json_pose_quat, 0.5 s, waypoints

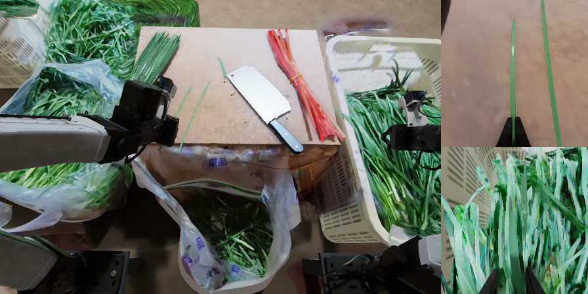R 346 -474 -39, 46 0 -89, 0 -100 0, 30. L 353 145 14, 58 -21 -79, -34 -94 0, 5. Camera 40 11 561, 41 0 -91, 1 -100 0
{"right": {"position": [0.346, -0.474, -0.039], "rotation": [0.002, -0.972, 0.001, -0.236], "gripper": 0.030}, "left": {"position": [0.353, 0.145, 0.014], "rotation": [0.055, 0.931, -0.162, 0.322], "gripper": 0.005}}

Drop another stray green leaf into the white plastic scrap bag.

{"right": {"position": [0.354, -0.452, 0.064], "rotation": [0.019, -0.958, -0.042, -0.282], "gripper": 0.076}, "left": {"position": [0.314, 0.143, 0.100], "rotation": [0.055, 0.933, -0.161, 0.318], "gripper": 0.003}}
